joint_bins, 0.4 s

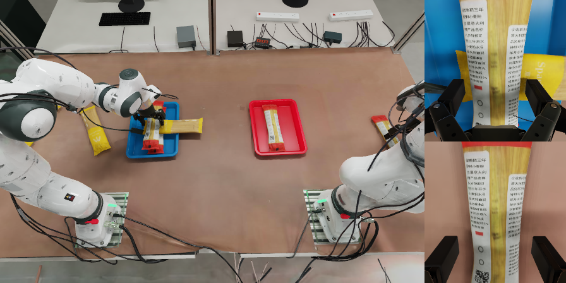R joints -28 17 -20 -137 12 153 -65, 323 -904 45, 0 0 -100, 13 -99 0, 82. L joints -17 8 -8 -144 0 152 -26, 417 316 74, 0 0 -100, -2 -100 0, 82. Camera -184 5 1073, 44 1 -90, -2 -100 -2

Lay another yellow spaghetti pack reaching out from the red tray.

128 128 128 128 128 128 128 255 129 118 128 129 125 117 130 255
